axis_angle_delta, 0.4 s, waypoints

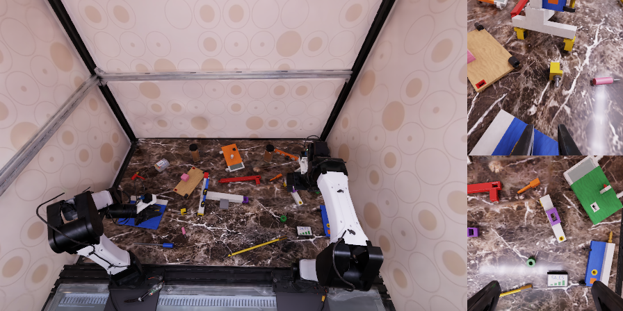R 292 -322 208, 33 0 -94, 0 -100 0, 93. L 251 280 57, 27 -78 -57, -95 -32 -1, 26. Camera -121 -72 885, 64 2 -77, 2 -100 -1

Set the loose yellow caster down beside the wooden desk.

left position: -0.9 -2.1 -1.0; rotation: -0.72 -0.18 -0.67 5.8; gripper: 2.6
